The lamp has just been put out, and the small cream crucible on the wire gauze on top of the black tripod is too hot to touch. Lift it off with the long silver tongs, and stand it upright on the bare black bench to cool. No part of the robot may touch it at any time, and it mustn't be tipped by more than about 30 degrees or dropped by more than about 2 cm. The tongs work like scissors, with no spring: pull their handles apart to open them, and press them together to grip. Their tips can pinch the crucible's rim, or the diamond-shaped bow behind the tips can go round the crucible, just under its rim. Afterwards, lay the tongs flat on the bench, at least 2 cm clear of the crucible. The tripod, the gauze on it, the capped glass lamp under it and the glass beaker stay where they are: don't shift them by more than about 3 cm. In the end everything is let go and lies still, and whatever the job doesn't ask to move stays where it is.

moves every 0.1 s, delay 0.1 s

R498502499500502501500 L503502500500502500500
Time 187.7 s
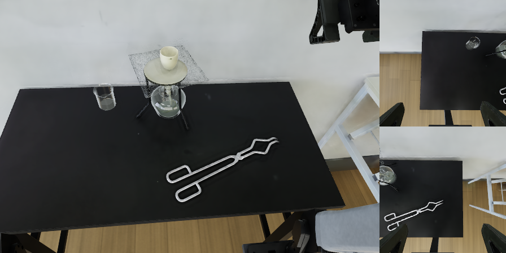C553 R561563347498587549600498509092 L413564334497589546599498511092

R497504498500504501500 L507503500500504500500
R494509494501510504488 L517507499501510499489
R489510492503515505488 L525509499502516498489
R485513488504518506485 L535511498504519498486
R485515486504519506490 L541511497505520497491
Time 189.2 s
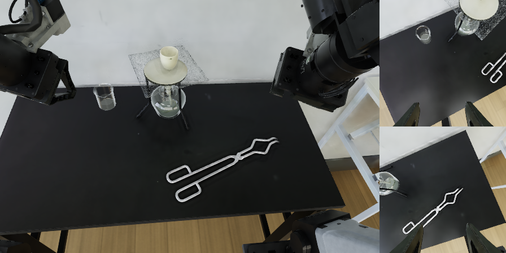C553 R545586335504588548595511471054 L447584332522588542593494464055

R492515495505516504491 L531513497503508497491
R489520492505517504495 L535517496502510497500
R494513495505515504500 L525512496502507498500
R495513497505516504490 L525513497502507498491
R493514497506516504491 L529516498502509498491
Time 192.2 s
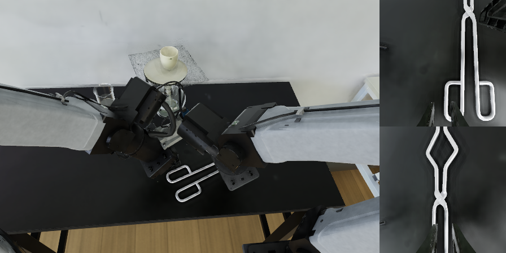C553 R527634327520588544545531417020 L495635328553583519546490412021

R501503503503502499500 L504505497500505497500
R501501503503502499500 L502503497499504498500
R501499503503501499500 L502500499499502498500
R501499503504501499500 L502499500
R501499503503501499500 L502499500
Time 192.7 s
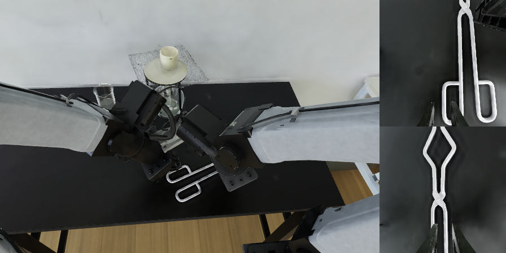C553 R527635327520588543544532416020 L496636327554582517543490410021

R501498503503501498500 L502499500
R501498503503500498500 L502499500
R501498503503500499500 L502499500
R501498503503500499500 L502499501
R501498503503500498500
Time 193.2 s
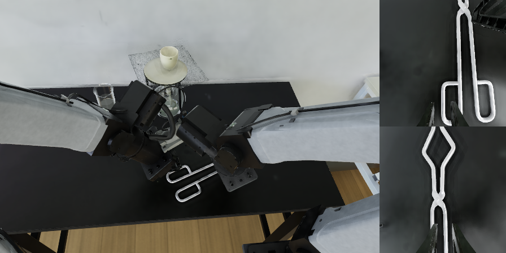C553 R527635327520588543543532416020 L496636327555582516543489410021

R501498503503500499500
R501497504503500499500
R501497503503500499500 L500499502
R500497503504500499500
R500497503504500499500
R501497503503500499500
R500497504503500499500
R500497504503500499500
R500497504504500499500
R500497504504500499500
R500497504503500499500
R501497503503500498500
R501497503503500499500
R501497503503500499500
R501497503503500498500
R501497503503500499500
R499500503503500499500 L502501499
R497503502503499498500 L503504499
R497506501503499498500 L502507497
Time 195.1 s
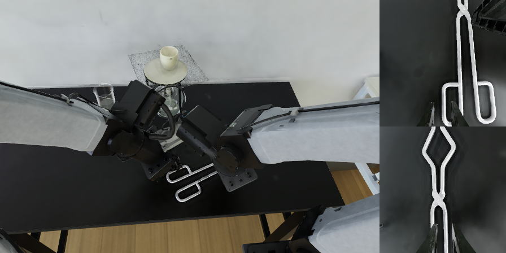C553 R526636327520588544543532416020 L496636328556581516542489410021

R498508501503499498500 L501510495499501501500
R500505502503500498500 L500510494
R501505502503500498500 L498511493
R501505502503500498500 L498511493
R501506502503500498500 L498512493
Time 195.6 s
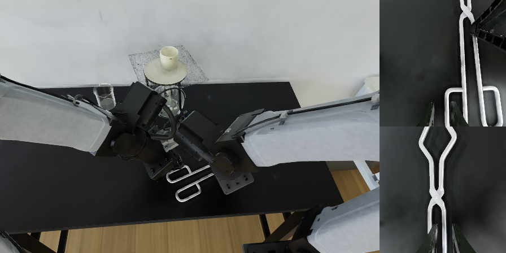C553 R525638327520588544544532416020 L497638329557581517542490410021

R501506502503500498500 L497513492
R501504502503500498500 L497512492
R501504502503500498500 L497511491
R502504501503500498500 L498509492
R502504500 L498507492
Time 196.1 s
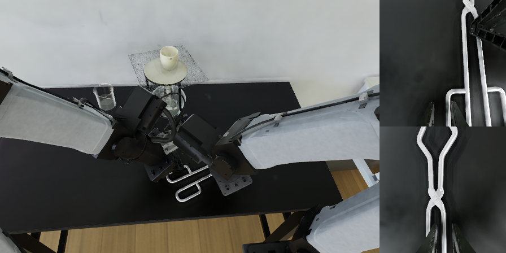C553 R525640328520587545544533417020 L497640329557580517542490410021

R503504499 L498506492
R503504498 L498505493
R503504498 L497505493
R503504498 L497505493
R503504498 L498505492
R503504498 L498505492
R503504498 L498505492
R503504498 L498505493
R503504498 L498505493
R503504498 L498505493
R503504498 L498505493
R503504498 L498505493
R503504498 L498505493
R503504498 L498504494
R503504498 L498504494
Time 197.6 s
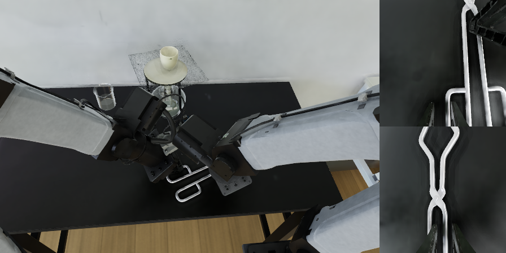C553 R525640328520586546544534417020 L497641329557581517542489410021

R503505498500500498494 L498504494499500501493
R503507498500500498494 L498504494499500501492
R502506499500500499483 L498504494499500501483
R502506498500500499486 L498504494498500502486
R503505497499500498495 L498504495
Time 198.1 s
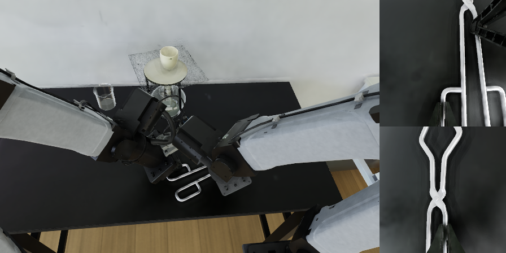C553 R525641328520586547544535417006 L497641328557580517542490410006

R503505497499500499495 L497503496
R503505497499500499495 L497504496
R503505497 L497504496
R503505497 L497503496
R503505497 L497504496
R503505497 L497503496
R503505497 L497504496
R503505497 L497503496
R503505497 L497503496
R503505497 L497504496
R503505497 L497504496
R503505497 L497504496
R503505497 L497504496
R503505497 L497504496
R501500498499499499495 L499499497499499501496
R500494499500498500495 L500495498500498500496
R500487498500496500495 L501486495500496500496
R499479498500494501495 L501479491500493500496
R498467499502490502495 L500466491502490500496
R497457502504488501495 L499458492503488500496
